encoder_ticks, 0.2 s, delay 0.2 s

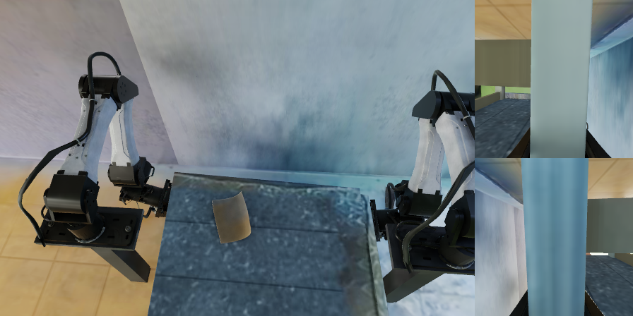R joints -2 178 43 40 -70 86, 151 -227 197, 2 94 -33, -100 2 1, 40. L joints 0 172 48 24 69 -80, 171 224 198, -6 -93 -36, 100 -6 -2, 41. Camera -257 -3 1119, 55 9 -83, 9 -99 -5
2020,4076,2534,2505,1246,3024,40,2051,4009,2595,2321,2835,1134,41

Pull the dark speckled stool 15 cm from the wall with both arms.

2019,4113,2471,2549,1250,3035,0,2054,4038,2534,2352,2845,1117,0
